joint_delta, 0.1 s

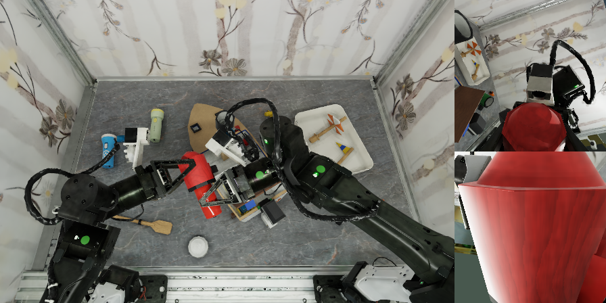R joints 46 84 77 -16 -64 48, 158 75 332, -37 91 -18, 36 -4 -93, 38. L joints -15 44 41 9 50 -77, 219 112 356, 43 -90 3, -30 -11 95, 56. Camera 2 36 858, 45 0 -89, 0 -100 0

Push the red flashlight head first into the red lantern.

R500502502500511492517 L494498497497515495460
